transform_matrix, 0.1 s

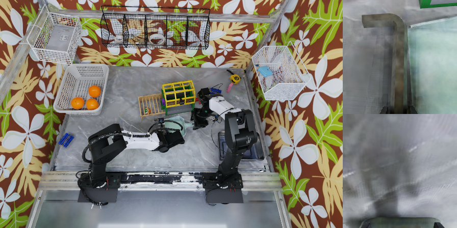R 305 -172 39, -6 34 -94, -99 -15 1, 56. L 244 4 26, 64 6 -77, 8 -100 -2, 16. Camera -161 -26 981, 49 -2 -87, 0 -100 2
right matrix: 0.142 -0.988 -0.060 0.305 -0.929 -0.154 0.336 -0.172 -0.342 0.008 -0.940 0.039; gripper: 0.056
left matrix: 0.764 0.080 0.640 0.244 0.051 -0.997 0.064 0.004 0.643 -0.016 -0.766 0.026; gripper: 0.016

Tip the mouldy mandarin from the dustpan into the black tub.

right matrix: 0.146 -0.988 -0.060 0.305 -0.930 -0.157 0.331 -0.173 -0.336 0.008 -0.942 0.038; gripper: 0.055
left matrix: 0.762 0.079 0.643 0.244 0.056 -0.997 0.056 0.003 0.645 -0.007 -0.764 0.028; gripper: 0.000
